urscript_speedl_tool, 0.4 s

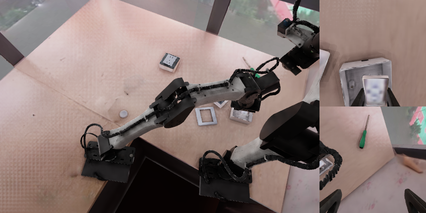R 453 434 400, 29 84 45, 71 -51 48, 94. L 370 672 330, 42 90 14, 86 -35 -36, 31. Camera 733, 0 90 45, 100 0 0

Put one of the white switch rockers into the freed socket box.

speedl(in_tool([0.000, 0.000, 0.000, 0.00, 0.00, 0.00]), a=5) # right
rq_move(1) # right
speedl(in_tool([0.002, 0.001, -0.003, -0.02, 0.02, 0.00]), a=5) # left
rq_move(200) # left
